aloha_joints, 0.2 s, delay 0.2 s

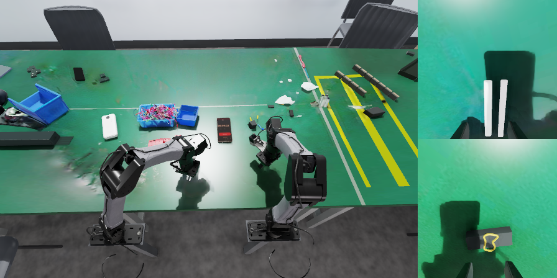R joints -2 93 58 -50 1 -40, 291 -319 51, 8 0 -100, 61 -79 5, 32. L joints -48 116 81 -53 1 -29, 253 33 23, 1 -1 -100, -34 -94 1, 38. Camera -164 -46 989, 52 -2 -85, -3 -100 0
[-0.834, 2.024, 1.406, -0.921, 0.012, -0.499, 0.41, -0.036, 1.630, 1.016, -0.865, 0.012, -0.694, 0.34]

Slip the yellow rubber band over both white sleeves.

[-0.849, 2.048, 1.406, -0.915, 0.015, -0.506, 0.42, -0.037, 1.728, 1.047, -0.863, 0.016, -0.687, 0.36]
